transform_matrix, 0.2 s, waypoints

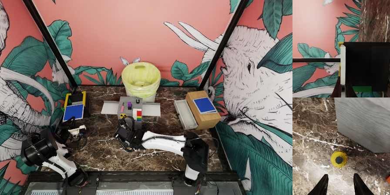R 207 53 118, 48 26 -84, 48 -87 1, 42. L 322 411 140, 99 -15 -1, -1 0 -100, 6. Camera -122 -35 904, 63 -3 -77, -1 -100 3
right matrix: 0.731 0.484 0.482 0.207 0.411 -0.875 0.256 0.053 0.545 0.011 -0.838 0.118; gripper: 0.042
left matrix: -0.154 -0.007 0.988 0.322 -0.988 0.000 -0.154 0.411 0.001 -1.000 -0.007 0.140; gripper: 0.006

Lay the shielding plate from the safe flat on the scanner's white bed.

right matrix: 0.722 0.498 0.480 0.202 0.433 -0.867 0.247 0.020 0.539 0.029 -0.842 0.137
left matrix: -0.164 -0.025 0.986 0.306 -0.986 -0.019 -0.164 0.406 0.023 -1.000 -0.022 0.138; gripper: 0.000
